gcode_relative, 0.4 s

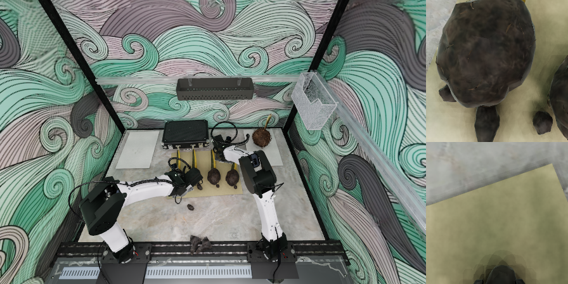R 489 -139 20, 51 -13 -85, -26 -97 -1, 19. L 282 100 66, 50 18 -84, 39 -92 4, 39. Camera -128 -67 880, 65 0 -76, -1 -100 -1

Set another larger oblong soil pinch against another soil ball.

T1 G91 G1 X-5.1 Y0.2 Z34.4 A0.3 B-0.2 C-0.4 S14.3
T2 G91 G1 X-10.2 Y38.6 Z39.6 A-5.4 B-2.1 C-13.4 S58.6
